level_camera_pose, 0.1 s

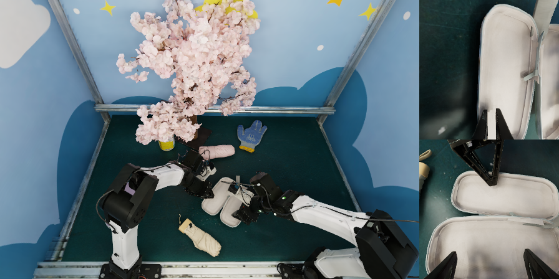R 136 829 346, -52 81 26, 47 2 88, 79. L 29 870 408, 60 80 -4, 70 -55 -45, 8. Camera 891, 2 78 63, 100 -3 0
R534707336448581526547502588079 L507717352560580496570445455008

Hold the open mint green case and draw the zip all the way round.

R533705339446579528547501588080 L506720350559581493570445456000
